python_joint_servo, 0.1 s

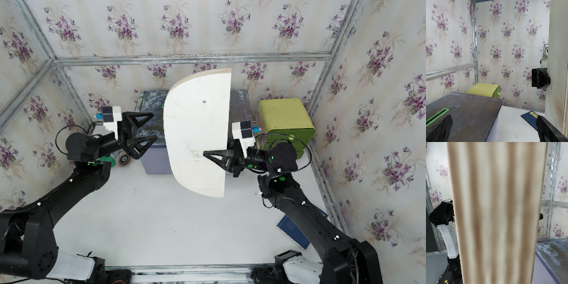R joints 18 68 48 47 -64 28, 238 -63 417, 9 98 20, 100 -8 -6, 20. L joints -8 83 55 61 62 -29, 336 107 409, 27 -93 25, -96 -27 1, 95. Camera -133 -69 887, 65 -1 -76, -2 -100 0
right.servo_j([0.319, 1.193, 0.837, 0.814, -1.112, 0.493])
right.gripper.move(0.020)
left.servo_j([-0.132, 1.456, 0.953, 1.057, 1.091, -0.508])
left.gripper.move(0.095)

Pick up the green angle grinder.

right.servo_j([0.358, 1.218, 0.934, 0.876, -1.098, 0.439])
right.gripper.move(0.000)
left.servo_j([-0.061, 1.534, 0.977, 0.721, 0.959, -0.263])
left.gripper.move(0.096)
